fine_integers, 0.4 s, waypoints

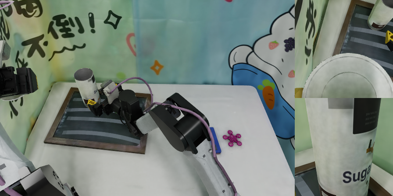R 425 235 102, 57 82 -5, 82 -57 3, 94. L 215 366 353, 57 14 -81, 27 -96 2, 78. Camera -118 -2 726, 65 5 -76, 7 -100 -1
42469,23538,10151,-16817,-9122,-16307,9387,21527,36604,35311,-28980,-4123,-9455,7755

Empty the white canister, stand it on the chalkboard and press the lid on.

42051,23348,8434,-16783,-8792,-16167,9438,21515,36598,35294,-28986,-4110,-9445,6676
